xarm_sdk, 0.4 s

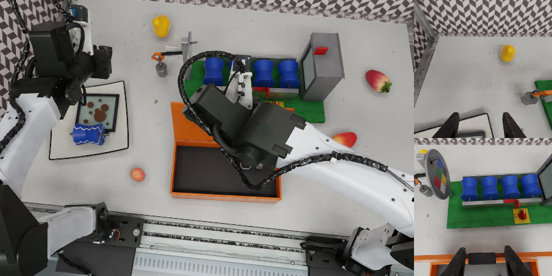R 279 12 224, 71 2 -70, 3 -100 1, 43. L 396 341 197, 81 0 -58, 0 -100 0, 46. Camera -11 50 799, 33 2 -94, 10 -99 1
right.set_servo_cartesian([279.2, 12.3, 224.0, 179.5, -45.6, 2.3])
right.set_gripper_position(396)
left.set_servo_cartesian([396.0, 341.4, 197.1, 179.6, -54.4, 0.2])
left.set_gripper_position(423)

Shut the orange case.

right.set_servo_cartesian([278.9, 15.1, 222.4, 179.9, -45.3, 2.5])
right.set_gripper_position(301)
left.set_servo_cartesian([396.1, 341.4, 197.2, 179.6, -54.4, 0.2])
left.set_gripper_position(420)
